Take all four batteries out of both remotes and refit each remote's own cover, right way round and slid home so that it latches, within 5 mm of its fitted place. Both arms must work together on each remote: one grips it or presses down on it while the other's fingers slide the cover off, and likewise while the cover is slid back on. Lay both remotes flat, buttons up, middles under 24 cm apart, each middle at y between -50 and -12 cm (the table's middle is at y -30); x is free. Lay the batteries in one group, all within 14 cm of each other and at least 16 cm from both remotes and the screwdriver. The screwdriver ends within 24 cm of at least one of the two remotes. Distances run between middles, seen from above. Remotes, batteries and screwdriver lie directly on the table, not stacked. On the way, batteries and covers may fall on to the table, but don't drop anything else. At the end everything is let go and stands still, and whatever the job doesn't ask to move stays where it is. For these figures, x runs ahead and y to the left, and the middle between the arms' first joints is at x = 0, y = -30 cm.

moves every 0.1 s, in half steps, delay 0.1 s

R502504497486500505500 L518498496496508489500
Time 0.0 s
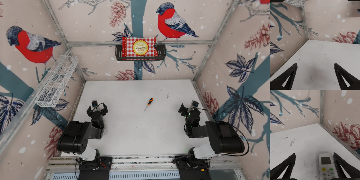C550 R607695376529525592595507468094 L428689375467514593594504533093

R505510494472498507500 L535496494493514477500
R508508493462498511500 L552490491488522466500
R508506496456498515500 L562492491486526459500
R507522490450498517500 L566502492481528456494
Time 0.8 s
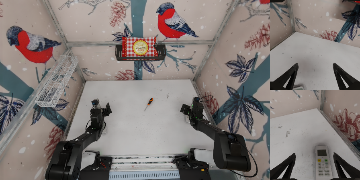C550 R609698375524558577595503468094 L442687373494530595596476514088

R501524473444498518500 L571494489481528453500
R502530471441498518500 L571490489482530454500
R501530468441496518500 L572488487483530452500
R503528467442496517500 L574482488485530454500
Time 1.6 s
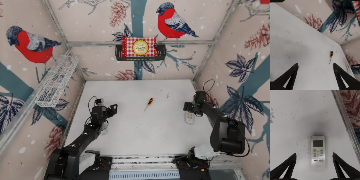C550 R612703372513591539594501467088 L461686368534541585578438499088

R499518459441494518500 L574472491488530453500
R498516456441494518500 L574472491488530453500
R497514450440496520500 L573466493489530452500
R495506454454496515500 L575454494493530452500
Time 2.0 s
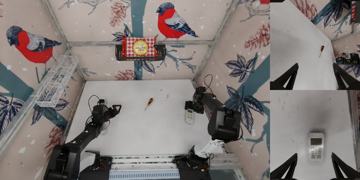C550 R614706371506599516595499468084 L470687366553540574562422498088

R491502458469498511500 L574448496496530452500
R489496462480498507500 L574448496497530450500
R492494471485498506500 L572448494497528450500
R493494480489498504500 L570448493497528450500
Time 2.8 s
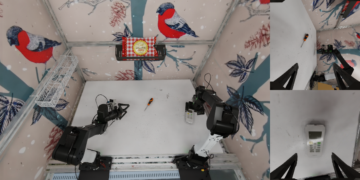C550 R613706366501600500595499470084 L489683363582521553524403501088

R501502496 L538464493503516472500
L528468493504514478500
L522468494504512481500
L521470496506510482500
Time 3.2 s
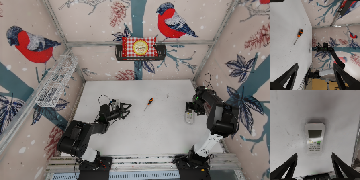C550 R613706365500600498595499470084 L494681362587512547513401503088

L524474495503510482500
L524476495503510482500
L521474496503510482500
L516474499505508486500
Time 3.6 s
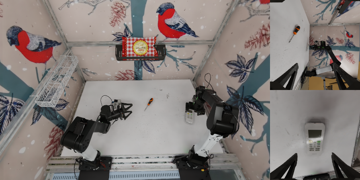C550 R613706365500600498595499470084 L497680361590507543506400505088

L510476500507504490500
L506474502509504494500
L506478502509502494500
L505482504508502496500
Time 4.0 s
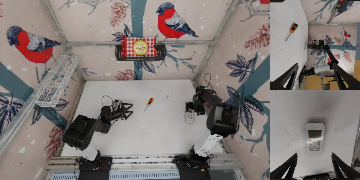C550 R613706365500600498595499470084 L498679361591504542502400505088

L505484504508502496500
L503488502507500498500
L502492501
L500496500
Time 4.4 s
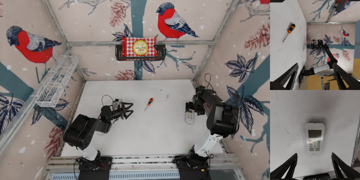C550 R613706365500600498595499470084 L498677361591501541500400502088

hold
hold
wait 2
R500512500
R500522497
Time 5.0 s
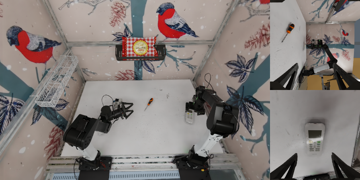C550 R613706365501600499595499470084 L498677361591501541500400501088

R499532494
R500542487
R498548483
R498546486
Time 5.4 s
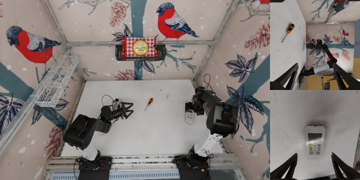C550 R613709366501600500595499470084 L498677361591501541500400501088

R498538489
R498534489
R497532488
R496532485
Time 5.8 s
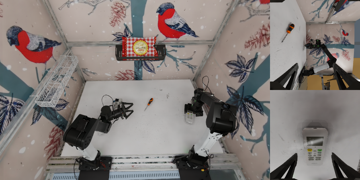C550 R614714366501600500595499470084 L498677361591501541500400501088

R496530485
R496528485
R496524485
R495520484
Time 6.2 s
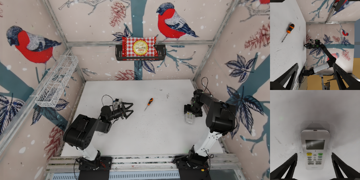C550 R614716367501600501595499470084 L498677361591501541500400501088

R496516482
R496514482
R496514479
R496514479
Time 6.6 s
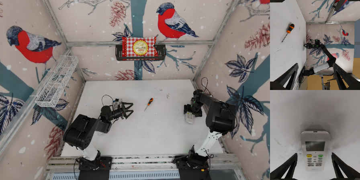C550 R614717367501600501595499470084 L498677361591501541500400501088

R496510482
R499504492
hold
hold
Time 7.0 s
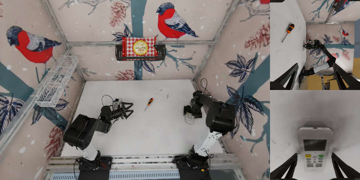C550 R613719365501600499595499470084 L498677361591501541500400501088

hold
R498500499500502500460
R498500499500502500460
R500500500500502500475
R500500500500502500486
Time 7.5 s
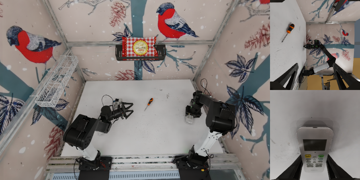C550 R613719365501600499595499470055 L498677361591501541500400501088

R500500500500502500486
R500500500500502500486
R500480500
R500462500
R492442501510492497490
R486424505520482493490
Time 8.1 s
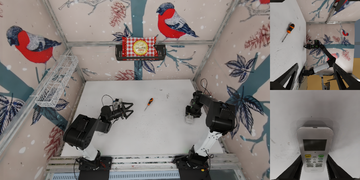C550 R613718364500600497595499470055 L498677361591501541500400501088

R473418512534472488490
R460426510538464486490
R450444513539458485490
R451456518540458483490
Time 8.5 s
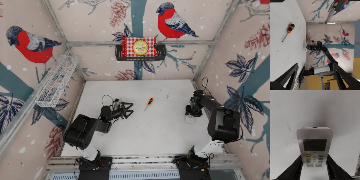C550 R608709362503600509598499480055 L498677361591501541500400501088

R453458525544458481490
R453458529547458481490
R452454534550460480490
R451452538551460479490
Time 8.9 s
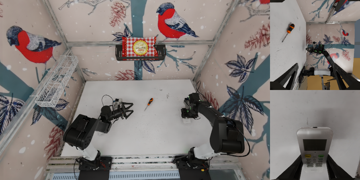C550 R599707360504597525600495501055 L498677361591501541500400501088

R451450541553460480490
R451448541554462481490
R451446541554462481490
R447444543556462482490
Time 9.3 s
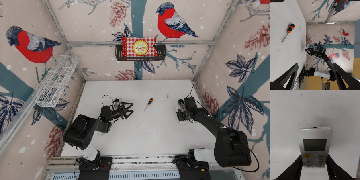C550 R590705359504591542597487520055 L498677361591501541500400501088

R446440545558462483490
R446438545558462483490
R443434545559462485490
R442430547561462486490
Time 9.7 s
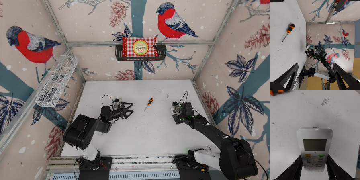C550 R582704359499582557590475537055 L498677361591501541500400501088

R439428544562462487490
R439424544562464487490
R436420545564464488490
R435416543566464489490
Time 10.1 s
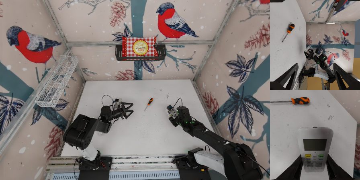C550 R573703360491572569578462550055 L498677361591501541500400501088

R436412542566464492490
R433408539566462492490
R430404540566462495490
R427402537568460496490
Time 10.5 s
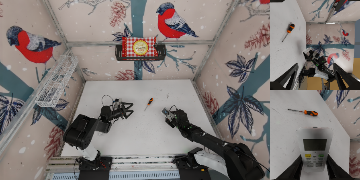C550 R565701360481560577563448557054 L498677361591501541500400501088

R425406533565460497490
R421408528564458498490
R418404526564458498490
R416400524566456499490
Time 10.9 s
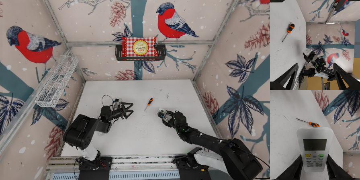C550 R556699362468548582548434558054 L498677361591501541500400501088

R416400522566456499490
R418398518566456502490
R416398514566454502490
R417396510566454502490
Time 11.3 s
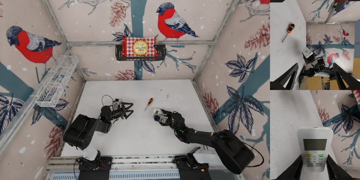C550 R547696363453537580531422554054 L498677361591501541500400501088

R417396507566454502490
R415392506568452503490
R414388508569452505490
R410382510571452506490
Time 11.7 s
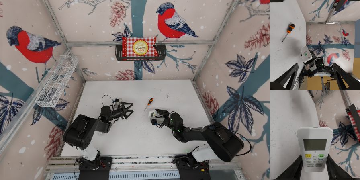C550 R538695362438529573515413547054 L498677361591501541500400501088

R410376510571452506490
R411380505571452506490
R415388503569452505490
R417398500565452504490
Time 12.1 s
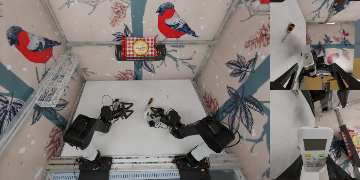C550 R527690363424519562503405531054 L498677361591501541500400501088

R422406501560456503490
R426412504556460505490
R446420502547472508490 L523500490
R463428499537482511490 L539498482
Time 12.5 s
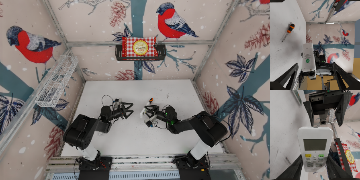C550 R518686364414513549494401515054 L499677361591501541500400502088

R477432497530488513490 L540498483
R480432500528492513490 L532498491
R482432504525494514490 L524498498500492500500
R484434505525496514490 L521500498500492500500
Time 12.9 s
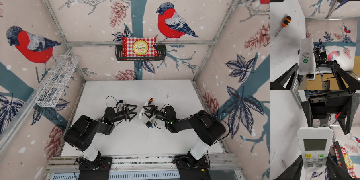C550 R516685364411511545493401511054 L506677356593501537500400502088

R486438505523496513490 L520500497500494500500
R490450503519498512490 L512500501500494500500
R496466502512500507490 L510498503500492500500
R499480502506500505490 L512498501500494500500
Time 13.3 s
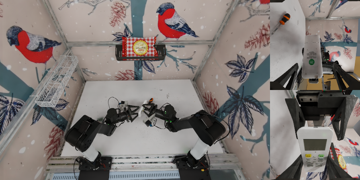C550 R514679364410504544497400503054 L509677355592501538501400502088

R502490501 L514498501
R502494501 L513498500
R502496501 L508498503502494501500
L504498505502494501500
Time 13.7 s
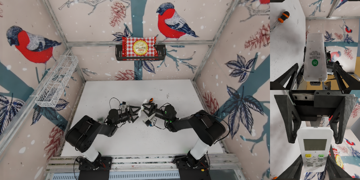C550 R514678364410502544499400501054 L511678354592502538501400502088

L500496507503494500500
L500496507
L501496506
L501496506
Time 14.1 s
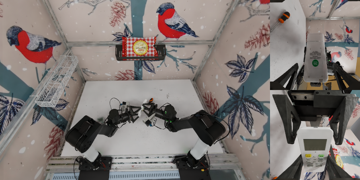C550 R514678364410502544499400501054 L512678354592502539501400502088

L499496504
L499496504
L500496503
L502496501
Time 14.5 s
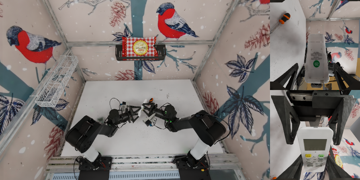C550 R514677364410501544499400500054 L512678354591502540501400502088

hold
hold
hold
hold
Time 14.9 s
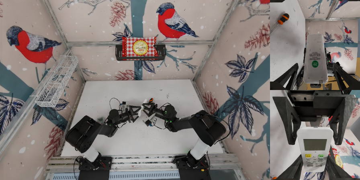C550 R514677364410501544499400501054 L512677354591501541501400501088

hold
hold
L500502497
L498504496
L498502496499500502460
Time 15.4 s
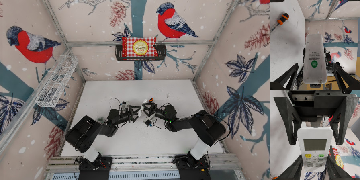C550 R514677364410502544499400501054 L512677354591501541501400501088

L498504496497500500460
L498504496497500500471
L498502496497500500486
L498502496500500500486
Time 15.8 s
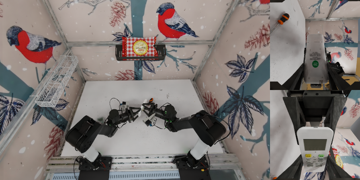C550 R514677364410501544499400501054 L512677354591501541501400501054

L498502496499500502486
R500502500500500500522 L498500496
R500502500500500500522
R500502500500500500517
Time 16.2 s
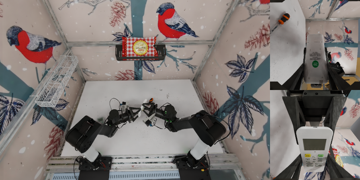C550 R514677364410501543499400501067 L511678354591502541501400502054

L500490500
L502486501
L502488501
R526502489 L502492501
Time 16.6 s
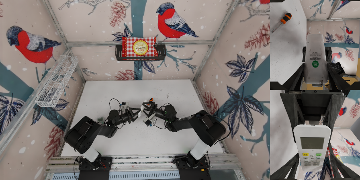C550 R514677364410501543499400501076 L511678354591503541502400503054

R551502476 L502494501
R565506467488500499500 L501498498503502502490
R566512462477500497500 L502502494508502506490
R545520467461498498500 L504508488510502513490
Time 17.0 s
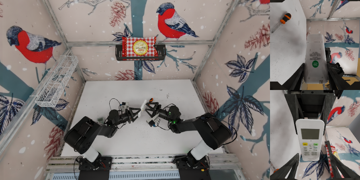C550 R521674362411500546500400500076 L511678353591503541503400502054

R531538473445500496500 L505514484512504517490
R521556476433502492500 L503520480512502521490
R520564477426504492500 L502528481510502523490
R520564480426506492500 L500534480509500524490
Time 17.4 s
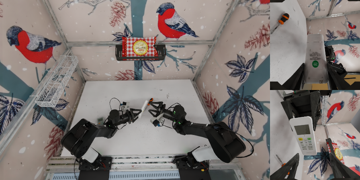C550 R526672360411505546502401516076 L512677351592506539509401494054

R519558484425510493500 L499538482509500524490
R518552486428512493500 L496540482508500526490
R518546489429516494500 L496538482508500526490
R520546487429518494500 L496538482511498526490
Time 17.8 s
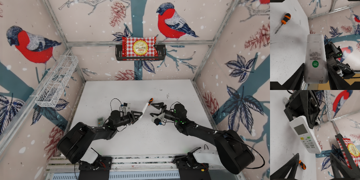C550 R528674357413519546503410543076 L513680348592513538519403487054

R520546487429520494500 L496538482511498526490
R518546483431522495500 L496540482509498527490
R516544482432524494500 L495538484508498526490
R516542482434526495500 L495538484509500524490
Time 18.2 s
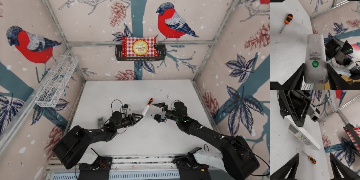C550 R530676357417531547508424565076 L513682345590520538529406480054

R513540480434526495500 L495540484509500524490
R513538480435528496500 L493540482509500527490
R514538478436528495500 L494536481509500527490
R513536477438530496500 L493534482511498526490
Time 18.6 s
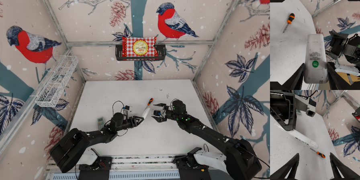C550 R532678356423543547518444581076 L514685342588527538538411474054

R513534477441530495500 L495536484511498526490
R511534476441532495500 L494538485509498524490
R513534477442534494500 L492538487508498526490
R511534476444536495500 L491536486511498526490
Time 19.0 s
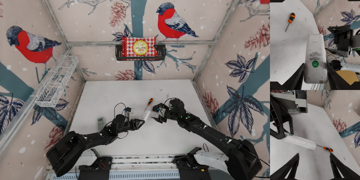C550 R532679354429554545530465589076 L514688339586533539546418467054

R513536477444536495500 L492534484511498526490
R513540477443538492500 L494534485511498526490
R511542478443538492500 L491536486511498526490
R510544477444540491500 L491536488511498526490
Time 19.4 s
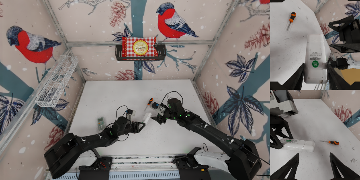C550 R532679352436563544545484588076 L515690335583539540554425462054

R511546476444540491500 L490532490511496526490
R511544473447542490500 L491532488511496526490
R511542476449542491500 L491530488512496524490
R511542473450544490500 L490528490512496524490
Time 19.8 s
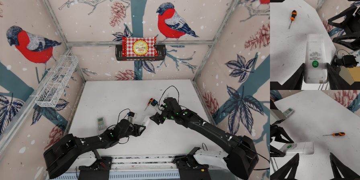C550 R532681350444572541561503579076 L515694332579545542561434456054

R511544476450544490500 L490526493512496524490
R509544474453546489500 L490526493512496524490
R512544474454546488500 L492526491512496524490
R511542473455546486500 L493524492513496522490
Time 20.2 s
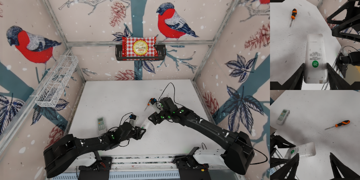C550 R531684348452580536575517563076 L515697329575550544567443452054

R512542474455546486500 L494522495513496522490
R512544474456548485500 L492520497513496522490
R515546471456548485500 L494520498513496522490
R513546470459548484500 L495522496515496524490
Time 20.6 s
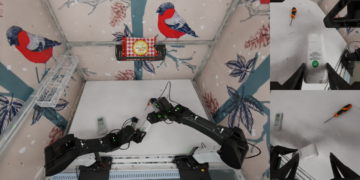C550 R530686346460586531587525542076 L515699326570555546571453447054

R515546471460550483500 L497520498515494524490
R515546471462550481500 L497522500515494524490
R516548472462550481500 L496524502513494525490
R516548472463550479500 L494526505513494525490
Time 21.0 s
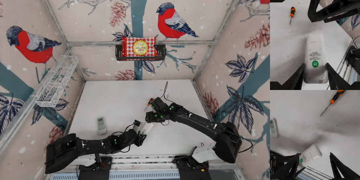C550 R528689344468591525595528516076 L515702323566558548574463443054

R517550470464550478500 L495526504513494525490
R517550470465550476500 L494526505515494524490
R519552469465550476500 L494526505515494524490
R520554470467550475500 L492528507515494524490
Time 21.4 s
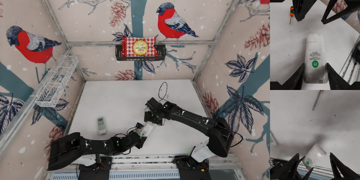C550 R527694343477595519596525489076 L515705321561561551576474440054

R522554471468550473500 L494528508516494525490
R522554471469550471500 L494528508516492525490
R522554471469552471500 L493528510516492525490
R523556470470550470500 L492528511516492525490
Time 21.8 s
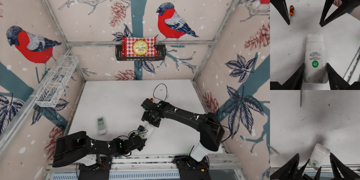C550 R525699342485598511591518463076 L516708320556563554577486438054

R524556468471548468500 L488528513516494525490
R527546468476536472500 L488522513513494520490
R530542470481522476500 L488524513509492514490
R532538471486512479500 L490526513507492510490
